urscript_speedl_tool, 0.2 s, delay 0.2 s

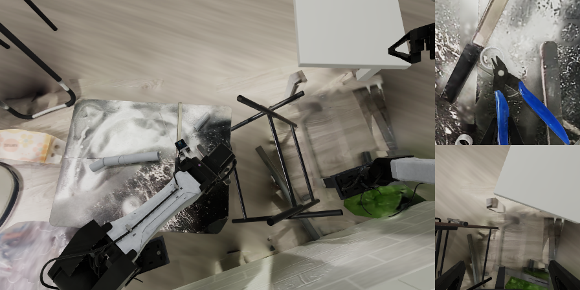R 448 429 340, -16 88 45, 95 1 32, 95. L -69 716 75, -17 97 18, 86 5 51, 13. Camera 749, 0 97 23, 100 0 0

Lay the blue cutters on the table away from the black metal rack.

speedl(in_tool([0.000, 0.000, 0.000, 0.00, 0.00, 0.00]), a=5) # right
rq_move(0) # right
speedl(in_tool([-0.049, -0.131, -0.010, 0.05, 0.01, -0.21]), a=5) # left
rq_move(239) # left
